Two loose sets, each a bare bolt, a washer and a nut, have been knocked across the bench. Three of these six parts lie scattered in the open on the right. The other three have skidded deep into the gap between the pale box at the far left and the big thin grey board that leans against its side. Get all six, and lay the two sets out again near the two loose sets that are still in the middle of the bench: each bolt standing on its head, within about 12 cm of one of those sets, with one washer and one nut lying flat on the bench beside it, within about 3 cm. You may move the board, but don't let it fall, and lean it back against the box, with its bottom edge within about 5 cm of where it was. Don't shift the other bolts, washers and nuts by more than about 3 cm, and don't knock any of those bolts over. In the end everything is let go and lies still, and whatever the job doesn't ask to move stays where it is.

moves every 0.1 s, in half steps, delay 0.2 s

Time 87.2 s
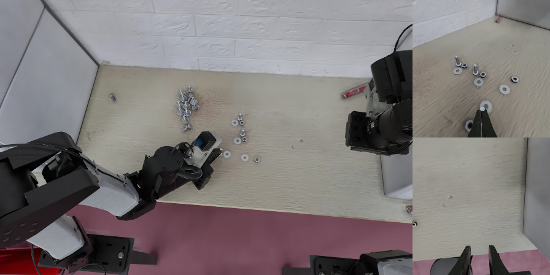C565 R571642310505597524598499480023 L500667316573539556561500420003

L511484500504502496500
L511484500504502496500
L510498496503504497500
L510512493503504500500
L509524492
L507526490
L504516493
L503510494
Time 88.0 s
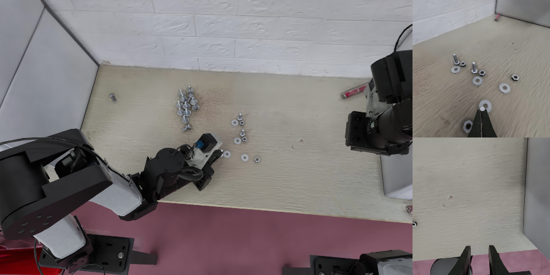C565 R571642310505597524598499480023 L501670316574539555560500420003

L504502496
L504498496
L504496496
L504496496
